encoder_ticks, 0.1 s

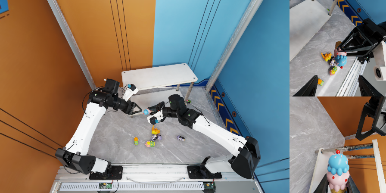R joints 40 80 67 -14 -24 -79, 282 29 285, 36 84 -41, 50 20 84, 29. L joints -16 83 97 -73 42 11, 268 106 333, 18 -75 -64, -70 -55 45, 68. Camera -120 60 897, 64 0 -77, -1 -100 -1
2507,2953,2812,1893,1779,1151,29,1861,2991,3149,1221,2523,2179,68

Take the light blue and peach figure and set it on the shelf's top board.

2502,2945,2811,1917,1765,1142,24,1859,2996,3165,1201,2548,2191,67
